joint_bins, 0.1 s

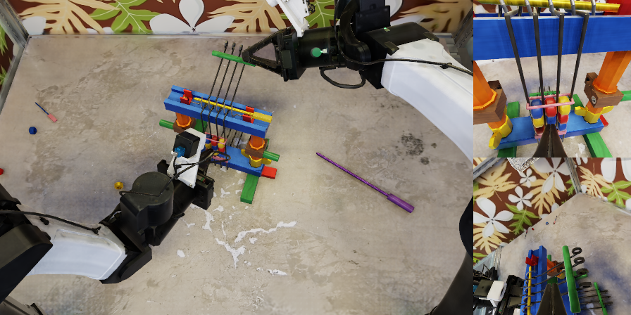R joints 18 109 92 -20 -55 -1, 431 -19 259, 19 92 -36, 80 -35 -48, 0. L joints -43 98 23 61 -15 -3, 328 57 108, 85 -46 -25, -47 -88 1, 0. Camera -6 -5 720, 48 1 -88, 1 -100 -1

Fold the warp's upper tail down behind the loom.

128 128 128 128 128 128 0 128 128 128 128 128 128 0
